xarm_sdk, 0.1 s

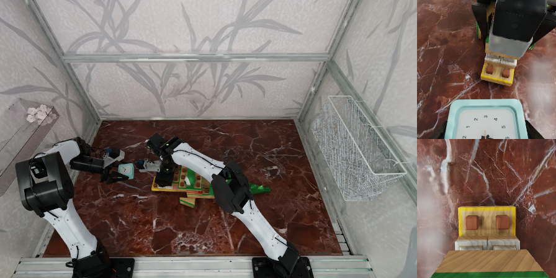R 327 138 73, 3 33 -94, 100 -5 1, 63. L 335 283 117, 12 -82 -56, -98 -18 6, 60. Camera -130 -57 876, 64 0 -77, 0 -100 -1
right.set_servo_cartesian([327.1, 138.4, 72.6, 179.4, -19.5, 87.1])
right.set_gripper_position(577)
left.set_servo_cartesian([335.1, 283.1, 116.7, 173.7, -55.7, -74.2])
left.set_gripper_position(550)

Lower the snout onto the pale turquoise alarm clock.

right.set_servo_cartesian([325.3, 138.7, 88.4, 179.6, -24.2, 87.5])
right.set_gripper_position(551)
left.set_servo_cartesian([334.8, 283.0, 116.9, 173.5, -55.7, -74.0])
left.set_gripper_position(174)
